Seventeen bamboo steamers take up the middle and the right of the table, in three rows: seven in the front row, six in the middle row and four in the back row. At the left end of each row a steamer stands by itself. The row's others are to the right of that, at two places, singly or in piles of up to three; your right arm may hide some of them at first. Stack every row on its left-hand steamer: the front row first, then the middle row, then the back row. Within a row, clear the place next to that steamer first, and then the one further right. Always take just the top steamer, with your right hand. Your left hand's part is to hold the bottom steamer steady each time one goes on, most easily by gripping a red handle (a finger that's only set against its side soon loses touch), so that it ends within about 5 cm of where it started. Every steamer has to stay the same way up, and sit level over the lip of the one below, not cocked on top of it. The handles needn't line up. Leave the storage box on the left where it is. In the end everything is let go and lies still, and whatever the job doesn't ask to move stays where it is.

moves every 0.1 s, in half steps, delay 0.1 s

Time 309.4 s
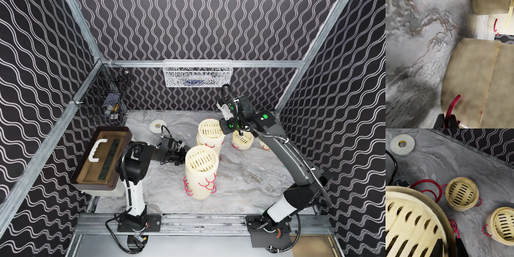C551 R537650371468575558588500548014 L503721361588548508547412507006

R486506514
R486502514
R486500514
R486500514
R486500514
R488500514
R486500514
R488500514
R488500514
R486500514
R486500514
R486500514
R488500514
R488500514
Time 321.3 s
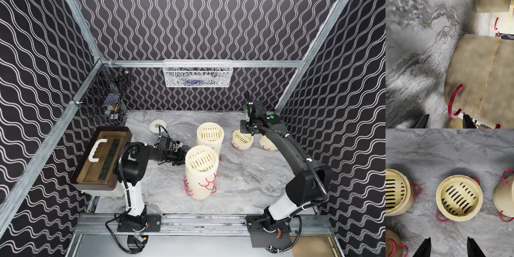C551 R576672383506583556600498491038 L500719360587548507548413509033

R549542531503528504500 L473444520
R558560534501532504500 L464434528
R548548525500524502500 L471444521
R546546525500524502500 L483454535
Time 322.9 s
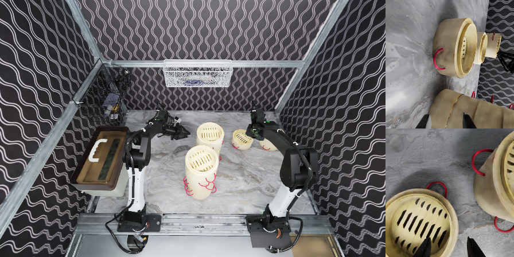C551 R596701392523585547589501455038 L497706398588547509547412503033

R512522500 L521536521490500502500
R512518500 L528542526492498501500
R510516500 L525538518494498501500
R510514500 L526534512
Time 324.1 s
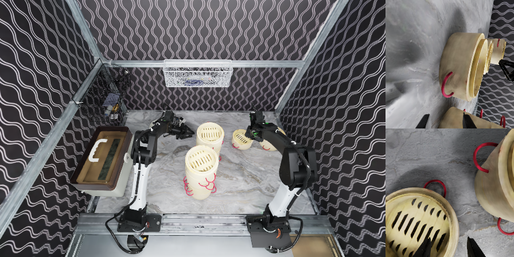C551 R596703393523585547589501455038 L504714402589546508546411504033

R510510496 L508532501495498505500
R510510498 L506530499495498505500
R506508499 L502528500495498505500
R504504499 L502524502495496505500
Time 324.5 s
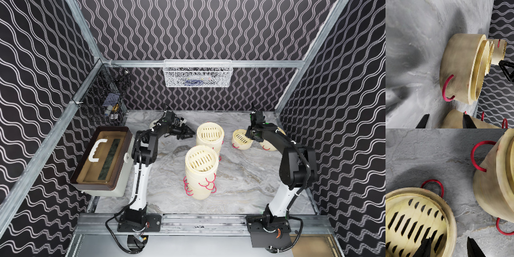C551 R597704393524585546589500454038 L505716402589546507545411504033

L502522502495496505500
L502522502495496505500
L502522500497498505500
L502522500497498505500
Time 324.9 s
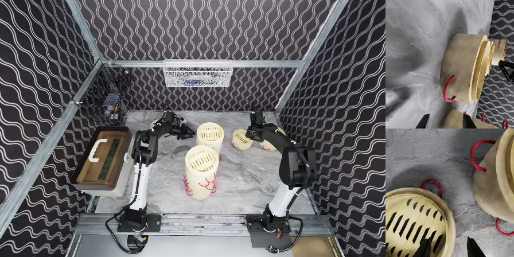C551 R597704393524585546589500454038 L505716403589546508546411505033

L502522500497498505500
L502522500497498505500
L502522500497498505500
L502522500497498505500
L502520500
L502514500
L500508502
hold
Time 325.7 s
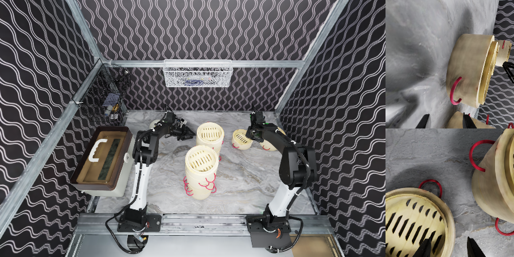C551 R597704393524585546589500454038 L505718402588547507547412506033

hold
hold
L498496502
L500496502
hold
L500496502
L500496502
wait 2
R505516503 L506496501500500500495
R507532507 L512496502500500500495
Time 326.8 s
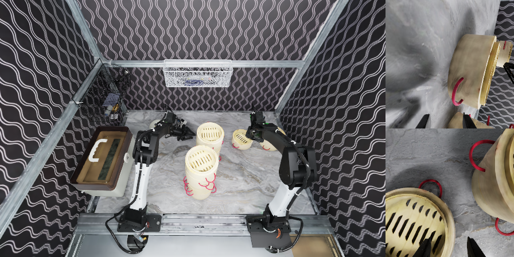C551 R597704393524585546589500454038 L505719402587548507547412507032

R507544509 L523498503502500500495
R506550511 L529498506
R502542512 L528500508
R500530514 L522502509
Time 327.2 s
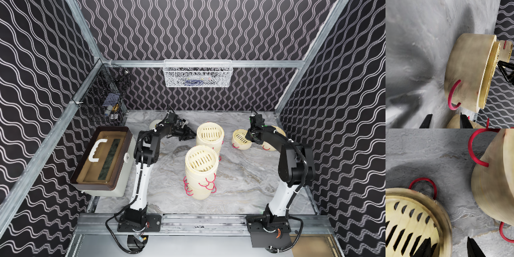C551 R599712393525586544588499452038 L509719402588548507547412507028

R498516512 L511500508
R498512512 L508500511
R497514509 L510498511
R497514507 L511500508
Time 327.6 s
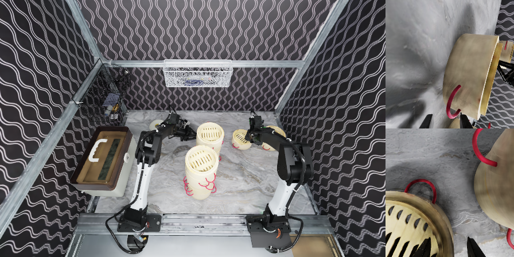C551 R599714394525585546588500452038 L510720402588548507547412507028

R498514502 L515502506
R498510502 L513500506
R498506502 L511500508
R496506503 L509498509
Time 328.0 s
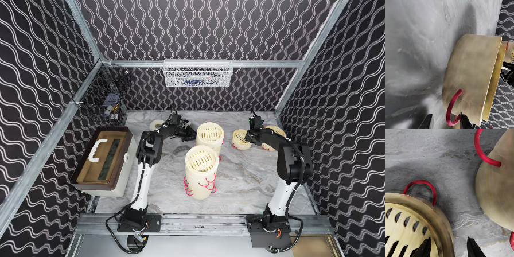C551 R599715395525585546588500452038 L512721402587548507547412507028

R496506501 L509498509
R496506501 L509496509
R496506501 L507496509
R496506501 L505496507
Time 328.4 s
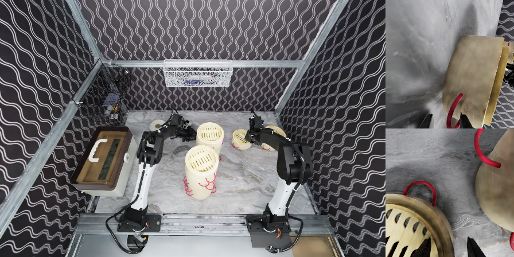C551 R599715395525585546588500452038 L514722403587548507548412508028

R496506501 L505496507
R496506501 L503496506502500500495
R496504501 L503496506502500500495
R496502501 L503496506502500500495
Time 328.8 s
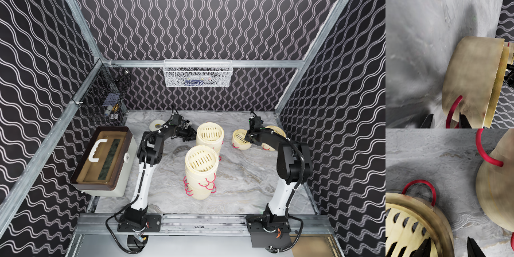C551 R599716395525585546588499453038 L514722403587548507547412508023

L503494506502500500495
L503494506502500500495
L503494504502500500495
L503494504502500500495
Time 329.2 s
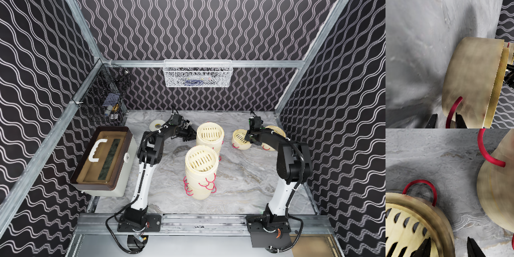C551 R599716395525585546588500453038 L514722403588548507547412507017

L503496504502500500495
L503496504502500500495
L503496504502500500495
L503496504502500500495
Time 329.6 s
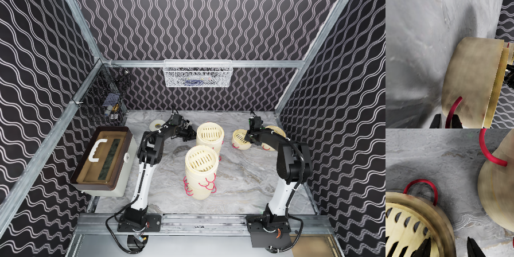C551 R599716395524585546589500454038 L514722403588548507547412508010

L503496504502500500495
L500498502502500500495
L500498502502500500495
L500498502502500500495
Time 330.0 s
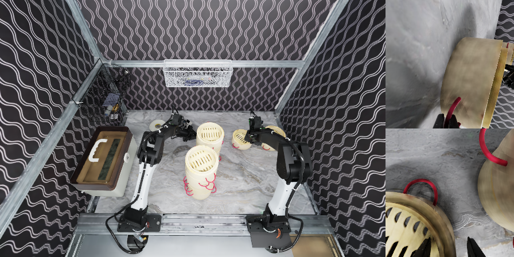C551 R599716395524585546589500454038 L514722403588548507547412507006

L500498502502500500509
hold
hold
hold
R500498500500502500462
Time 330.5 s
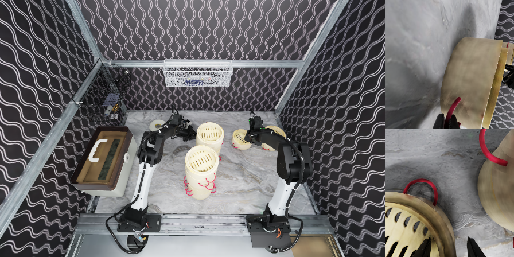C551 R599716395524585546589500454038 L514722403588548507547412507007

R500498500500502500462
R502498500498502500481
R502498500498502500486
R502498500500502500486
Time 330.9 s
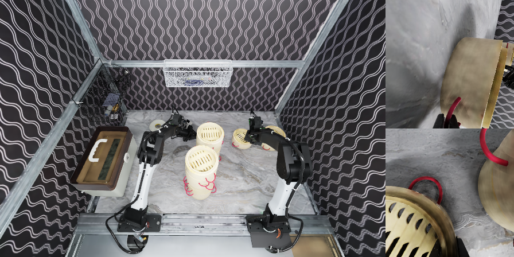C551 R599716395524585546589500454015 L514722403588547508547412507007

R500498500500500500486
R500486502
R501472504502502500490
R501446508506502499490
R500418512508500501490
R485392523512488500490
R469370533516476500490
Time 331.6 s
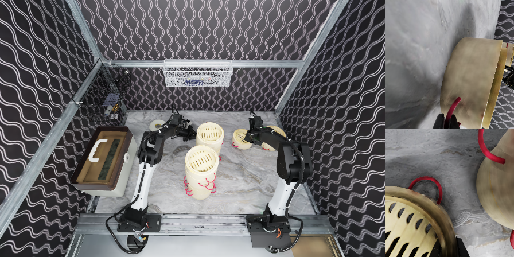C551 R599714395524586544589499454015 L514721403588547508547412507007

R445366539516462500490
R425374538516452498490
R408392534512448498490
R405406527510448498490
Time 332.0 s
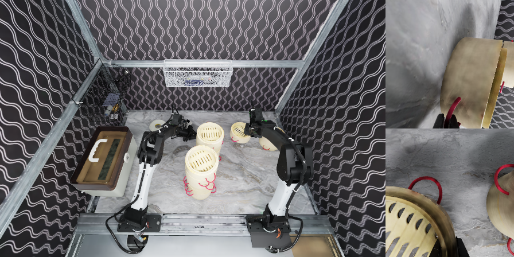C551 R590701400515584552596500472015 L514721403588547508547412507007

R430420519508460499490
R433428523508460499490
R429434523506458499490
R437442522506464499490
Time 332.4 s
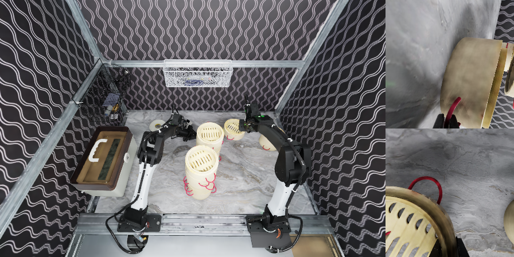C551 R580692403506583555600499492015 L514721403588547508547412507007

R425448524506460501490
R420456520504458499490
R432460519504464499490
R424456520504462501490
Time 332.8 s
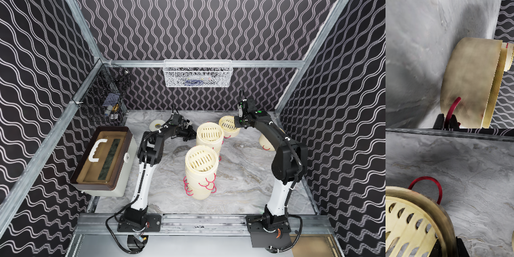C551 R570688407496582557599498511015 L514721403588547508547412507007

R420452520504458501490
R430456521506464501490
R422460518506460501490
R415464515504456501490
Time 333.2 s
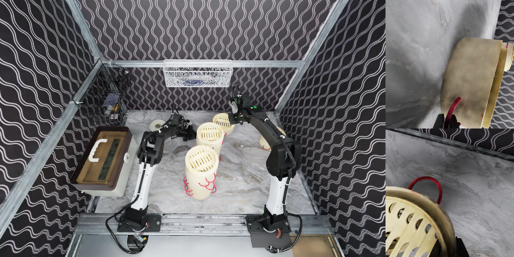C551 R560684411487582556596497527015 L514721403588547508547412507007

R427466515505462503490
R427486515503462504490
R432508508500462502490
R447506508502470502490
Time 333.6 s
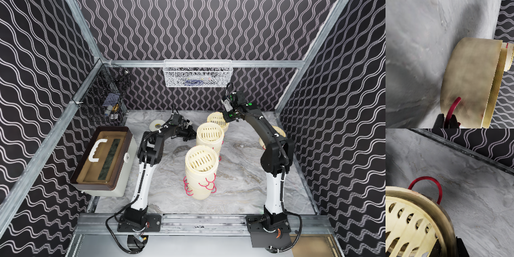C551 R551684414478581554590496544015 L514721403588547508547412507007

R462518502500478502490
R474516500501486504490
R480518503501490504490
R483514505501494506490
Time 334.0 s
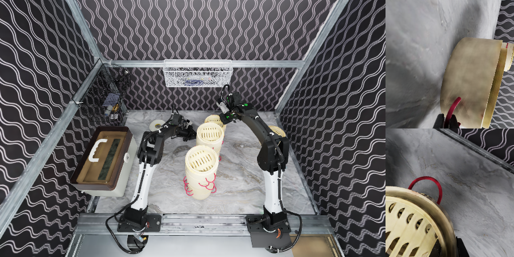C551 R548689414475583550586496550015 L514721403588547508547412507007

R483514507503494506490
R485512508503496506490
R485508508503496506490
R483504509503496506490
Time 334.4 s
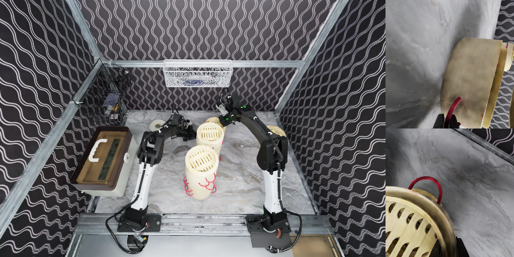C551 R548694413475584548586496551015 L514721403588547508547412507007

R485504508503496506490
R485504506503496506490
R485506506503496506490
R485504506503496506490
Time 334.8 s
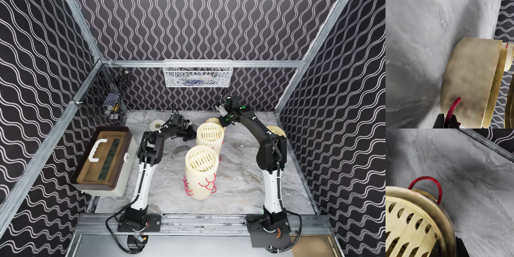C551 R548696414475585547586497551015 L514721403588547508547412507007

R485502506503496506490
R485500506503496506490
R485498506503496506490
R485496506503496506490
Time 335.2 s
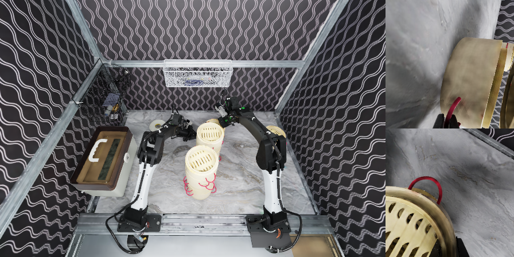C551 R548697414475585547586497551015 L514721403588547508547412507007

R485494506503496506490
R487492506505496505490
R487490506505496505490
R487490506505496507490
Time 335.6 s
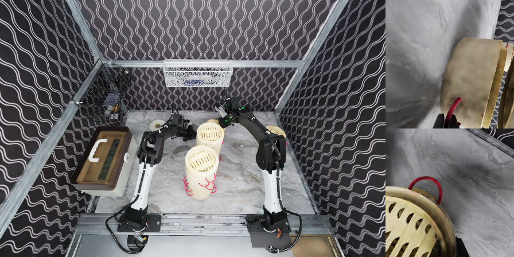C551 R548698414475585547586497551015 L514721403588547508547412507007

R487486506505496507490
R487486506505496507490
R487484506505498505490
R487484506505498505490
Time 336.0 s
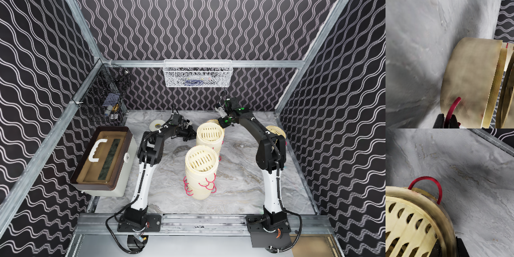C551 R547699414475585547586497552015 L514721403588547508547412507007

R487484506505498505490
R487484506505498505490
R487484506505498505490
R487484506505498505490
R488486504503498506490
R490486504503498504490
R494488503
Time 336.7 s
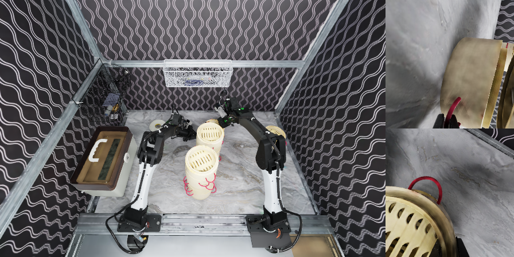C551 R546698414474584547585498552015 L514721403588547508547412507007

R497488505
R497488505
R497488505
R497488505
R497488505
R497488505
R497488505
R496490503
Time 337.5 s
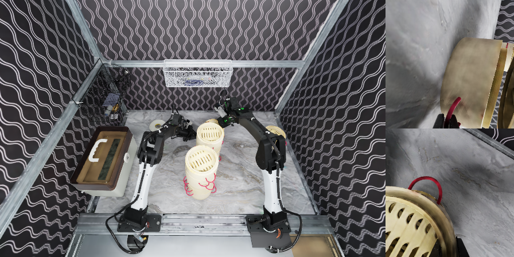C551 R546697415473584548585498552015 L514722403588547508547412507007

R498494500
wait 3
R500506498
R500512498
R498518498496500501490
R498524498
R497528496494500499490
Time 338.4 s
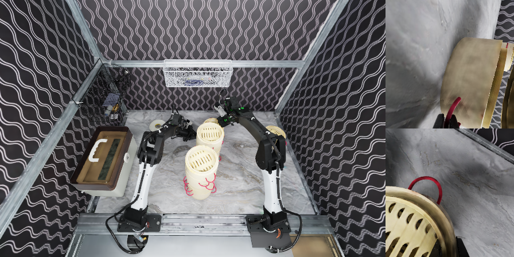C551 R545697415472583548585498553015 L514722403588547508547412507007

R497530496494500499490
R498528498494500499490
R500526498
R500522500
